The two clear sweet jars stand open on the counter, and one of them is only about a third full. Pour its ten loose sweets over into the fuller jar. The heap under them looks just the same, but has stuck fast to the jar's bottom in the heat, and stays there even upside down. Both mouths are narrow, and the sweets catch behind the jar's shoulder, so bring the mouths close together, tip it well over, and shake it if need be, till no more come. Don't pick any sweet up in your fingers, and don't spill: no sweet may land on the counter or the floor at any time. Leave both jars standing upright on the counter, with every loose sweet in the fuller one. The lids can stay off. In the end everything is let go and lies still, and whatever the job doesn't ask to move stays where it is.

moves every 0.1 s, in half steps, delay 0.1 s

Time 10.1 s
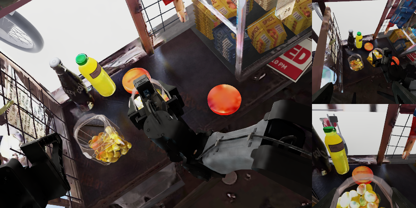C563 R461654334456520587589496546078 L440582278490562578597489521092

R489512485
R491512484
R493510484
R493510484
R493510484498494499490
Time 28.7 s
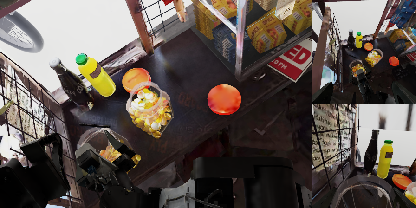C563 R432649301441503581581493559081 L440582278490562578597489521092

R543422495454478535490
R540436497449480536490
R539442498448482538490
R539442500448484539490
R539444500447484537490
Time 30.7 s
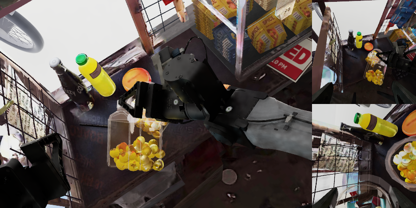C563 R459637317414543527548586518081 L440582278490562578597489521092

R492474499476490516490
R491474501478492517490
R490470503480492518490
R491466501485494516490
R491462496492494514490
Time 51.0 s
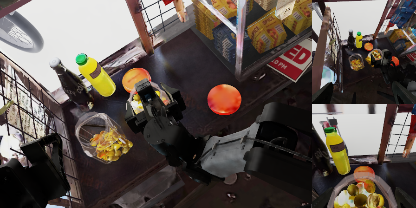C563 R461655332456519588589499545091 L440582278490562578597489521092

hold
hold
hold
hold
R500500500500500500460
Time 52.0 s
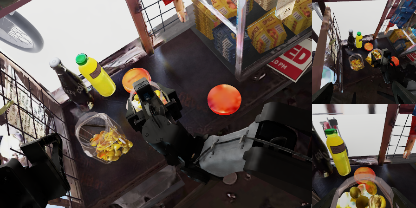C563 R460654333456518588589499545079 L440582278490562578597489521092

R513452511
R530442533503506499490
R541432553505512504490
R541428559508516507490
R544428567511522511490
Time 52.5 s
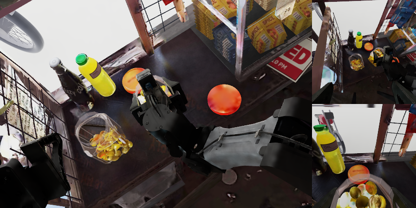C563 R466654339461526588591495541079 L440582278490562578597489521092

R543428571512524513490
R546428579514530514490
R529428561513524516490
R527436562513524516490
R530446570512526513490
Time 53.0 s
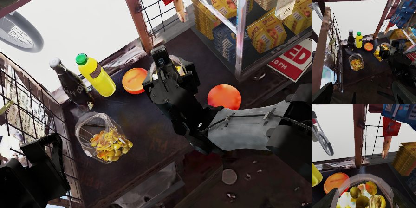C563 R474651350474526593596494528079 L440582278490562578597489521092

R540454583512530513490
R532452565512526513490
R531454562514522514490
R527456562514518514490
R524458565513516516490
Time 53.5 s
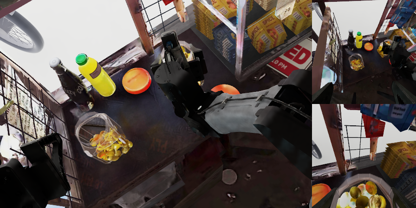C563 R482654362488526596599492515079 L440582278490562578597489521092

R520456558514514514490
R513466544514508514490
R504472534512504513490
R501478530511502511490
R502482529510500508490
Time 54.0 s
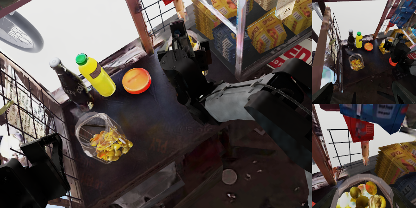C563 R486654370492523597599495509079 L440582278490562578597489521092

R501484524508500507490
R500488517507500505490
R499494514507500505490
R499500513505500504490
R500506511
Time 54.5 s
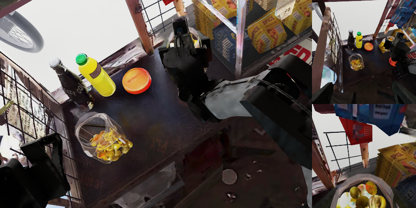C563 R486654372492521597600498509079 L440582278490562578597489521092

R498504510
R499504508
R500504506
R500504506
R500504506
R500504506
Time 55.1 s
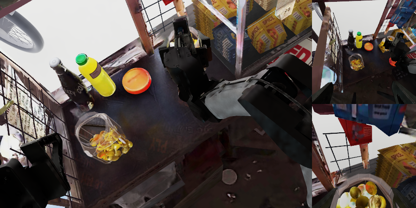C563 R486655373492520598600499508079 L440582278490562578597489521092

R500504506
R500502504
hold
hold
hold
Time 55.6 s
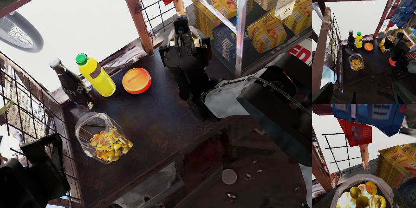C563 R486655373492519598600499509079 L440582278490562578597489521092

hold
R500502500501500498514
R500502500501500498514
R500502500501500498512
R499492497
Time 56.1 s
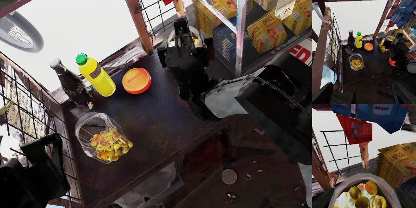C563 R486656374492520598600497509091 L440582278490562578597489521092

R499492497
R499492497
R499464493
R500436489
R500414472
R501396460506502507500
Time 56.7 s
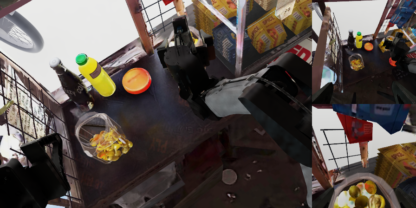C563 R487654373492524597599494509091 L440582278490562578597489521092

R502402447509502510500
R498424439507502509500
R503454439504502506500
R506482453
R508488458
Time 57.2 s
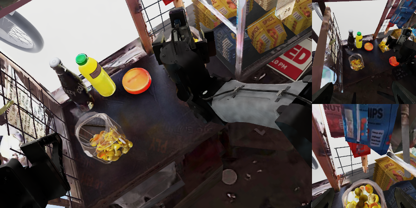C563 R487640365492519598600496509091 L440582278490562578597489521092

R508490458
R507486455
R506484459500502506500
R508486462
R508488464500502506500
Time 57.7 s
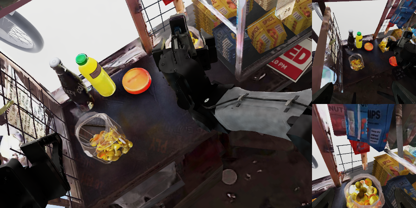C563 R487640361492520598600496509091 L440582278490562578597489521092

R508488464
R505488465
R505490472
R505492476
R506494481
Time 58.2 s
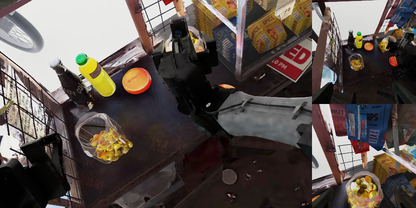C563 R487638358493520598600496508091 L440582278490562578597489521092

R506494481
R504494480
R504494480
R503494486
R503496493
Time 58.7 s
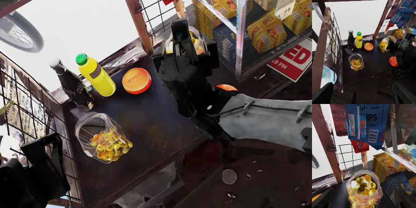C563 R488638356492519598600498508091 L440582278490562578597489521092

R501502496
hold
hold
hold
hold
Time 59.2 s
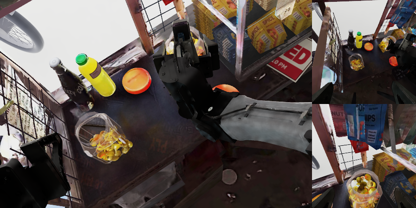C563 R488638355493519598600499508091 L440582278490562578597489521092

hold
hold
hold
hold
hold
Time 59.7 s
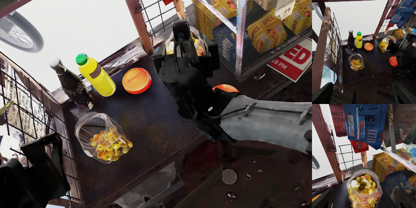C563 R488638355493519598600499508091 L440582278490562578597489521092

hold
hold
hold
hold
hold
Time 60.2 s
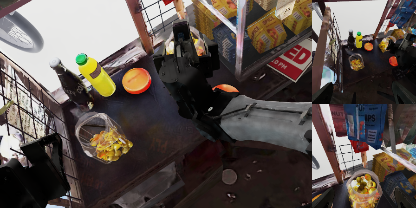C563 R488638355493519598600499508091 L440582278490562578597489521092

done
